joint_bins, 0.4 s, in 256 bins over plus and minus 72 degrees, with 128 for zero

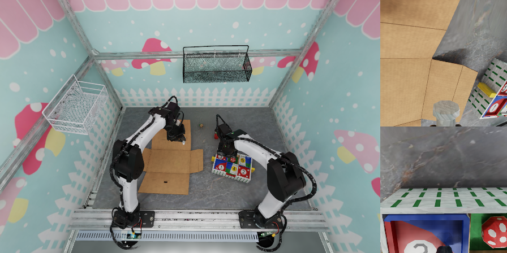R joints 27 100 71 -53 7 44, 313 -166 66, 17 -5 -98, -29 -96 0, 0. L joints -23 117 106 -69 24 -34, 370 73 135, -1 -43 -90, 15 -89 43, 13. Camera -89 23 881, 59 1 -80, 1 -100 -1

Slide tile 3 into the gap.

127 130 125 126 128 127 0 128 128 128 128 128 128 16
